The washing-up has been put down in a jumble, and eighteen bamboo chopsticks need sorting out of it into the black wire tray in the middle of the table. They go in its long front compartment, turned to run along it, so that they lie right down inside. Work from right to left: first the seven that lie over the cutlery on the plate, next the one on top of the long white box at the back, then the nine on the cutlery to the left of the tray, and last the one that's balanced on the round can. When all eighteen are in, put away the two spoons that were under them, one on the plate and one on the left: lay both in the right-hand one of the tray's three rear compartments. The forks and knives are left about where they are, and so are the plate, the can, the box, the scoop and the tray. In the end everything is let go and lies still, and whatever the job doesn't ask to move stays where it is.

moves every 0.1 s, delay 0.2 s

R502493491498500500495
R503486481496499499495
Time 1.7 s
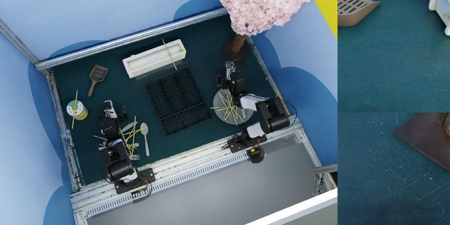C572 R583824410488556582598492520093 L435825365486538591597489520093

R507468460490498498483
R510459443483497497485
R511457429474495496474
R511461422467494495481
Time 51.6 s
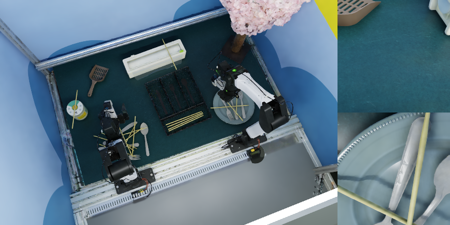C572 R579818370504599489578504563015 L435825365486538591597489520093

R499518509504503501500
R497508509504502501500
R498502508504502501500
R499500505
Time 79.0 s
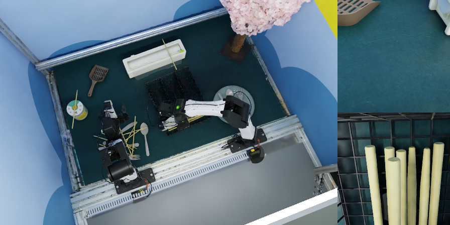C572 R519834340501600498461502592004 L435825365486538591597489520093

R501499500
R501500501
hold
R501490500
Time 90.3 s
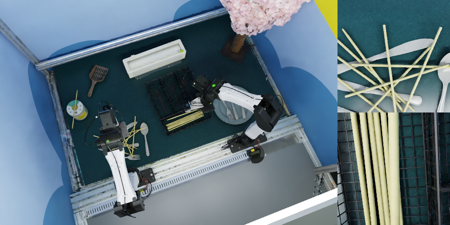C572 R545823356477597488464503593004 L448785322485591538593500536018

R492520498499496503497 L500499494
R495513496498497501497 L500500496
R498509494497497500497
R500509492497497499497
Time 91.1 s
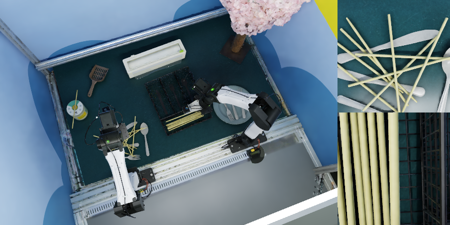C572 R542830358472596490462498592004 L448785319484592535592502538018

R501502495
R500500498
hold
hold
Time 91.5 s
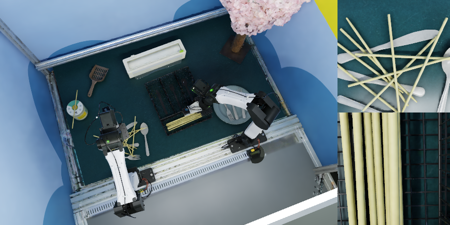C572 R543832356474596487460501592004 L448785319484592535592502538018

hold
R500500500500500500514
R500500500500500500512
R500500500500500500509
hold
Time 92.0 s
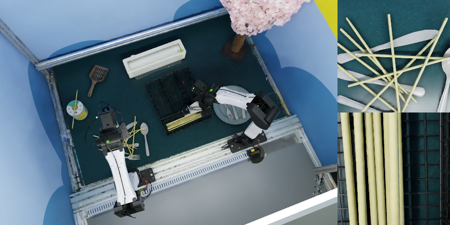C572 R543832356474596487460501592006 L448785319484592535592502538018

hold
hold
R500489500
R500479500
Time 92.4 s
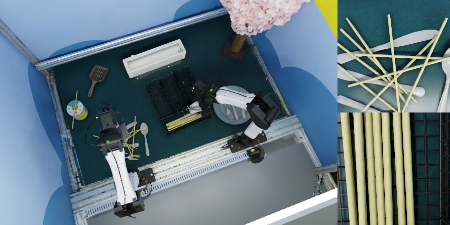C572 R543832356474596487460501592015 L448785319484592535592502538018

R504454501501511498500 L495510500497500499500
R507431504502522498500 L490521499494500498500
R526427504503540496500 L480546496484501494500
R547436504503553493500 L471566494474501491500
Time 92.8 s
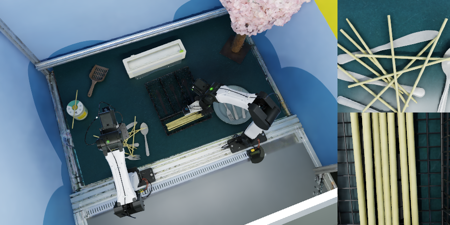C572 R543827355475596486463504593015 L448785319484592535592502538018

R565458502501563492500 L474562495477503491500
R571470504500568492500 L481550498483504492500
R573477508502571496506 L491525498493505495500
R574480507503571499506 L497509499499504498500
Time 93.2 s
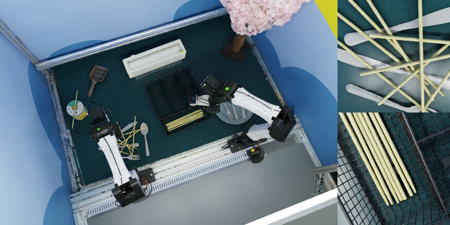C572 R552806355473596501507501600015 L439803316490599511591505540018

R577479507505570503505 L501506498499503497500
R579476508506569506500 L502506497498501497500
R568480507506555506500 L503505496497500497500
R555485504504541504500 L503506495497500497500
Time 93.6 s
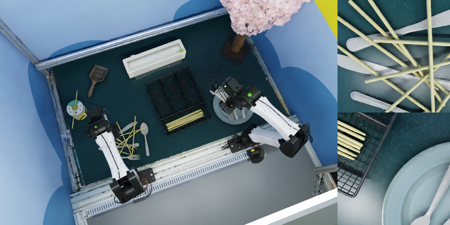C572 R572798357478595520568501573022 L437806317491599510593505537018

R532492502502523501500 L502505495497500497500
R517496502502512500500 L502504495498500497500
R507496503503505500500 L502502497
R505495504504504500500 L502501497
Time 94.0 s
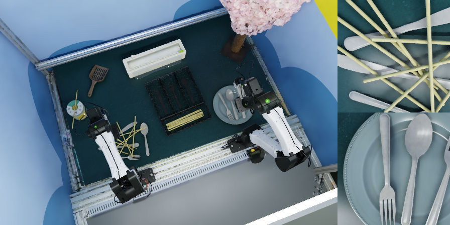C572 R588794358484594531592503539022 L437807317492599509593504537018

R504495504504504500500 L502501498
R504495505504504500500 L501501498
R503495505504503500500
R503496505503502499500
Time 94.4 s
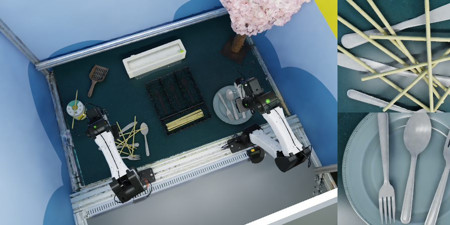C572 R588794358484594531592503538022 L438807316493599509593503537018

R502496504503502499500
R501497504
R500497503
R499497503
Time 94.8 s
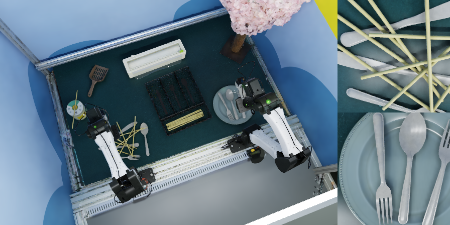C572 R589794358485593532593502536022 L438808316494599508593503537018

R498497502
R499498501
hold
hold
